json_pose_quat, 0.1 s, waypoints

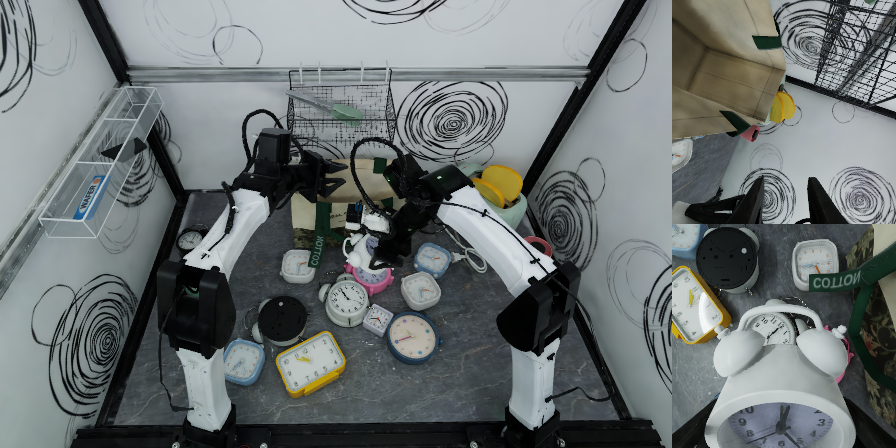R 347 -24 224, 4 46 -89, 99 -16 -3, 85. L 495 52 317, 46 -83 -33, 37 -16 91, 33. Camera -126 74 886, 64 -1 -77, -1 -100 0
{"right": {"position": [0.347, -0.024, 0.224], "rotation": [0.165, -0.742, -0.628, -0.169], "gripper": 0.085}, "left": {"position": [0.495, 0.052, 0.317], "rotation": [0.575, 0.757, 0.302, 0.073], "gripper": 0.033}}

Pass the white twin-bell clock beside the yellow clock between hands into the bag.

{"right": {"position": [0.347, -0.024, 0.228], "rotation": [0.168, -0.739, -0.630, -0.172], "gripper": 0.070}, "left": {"position": [0.478, 0.066, 0.295], "rotation": [0.560, 0.766, 0.293, 0.115], "gripper": 0.040}}
